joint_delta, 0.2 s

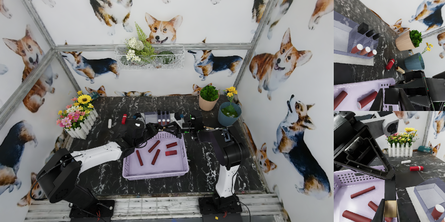R joints 13 108 51 38 -71 -16, 356 -49 153, 5 99 -11, 100 -6 -5, 16. L joints -42 90 50 18 -4 -60, 356 -1 177, 73 -56 -39, -5 -62 78, 22. Camera -129 -44 889, 64 -2 -77, -3 -100 0

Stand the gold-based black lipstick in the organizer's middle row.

R500500500500500500485 L500500500500500500485
